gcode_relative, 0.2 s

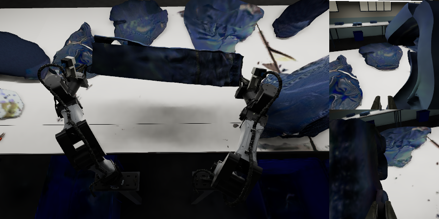R 364 -338 299, 98 6 -19, 3 -99 -17, 10. L 434 365 317, 97 -25 0, -25 -97 -2, 10. Camera -184 0 952, 52 0 -85, 0 -100 -1

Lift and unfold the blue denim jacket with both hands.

T1 G91 G1 X0.2 Y-0.6 Z0.1 A-0.1 B-0.2 C0.0 S5.0
T2 G91 G1 X0.2 Y0.6 Z-0.2 A0.2 B-0.2 C0.0 S5.0
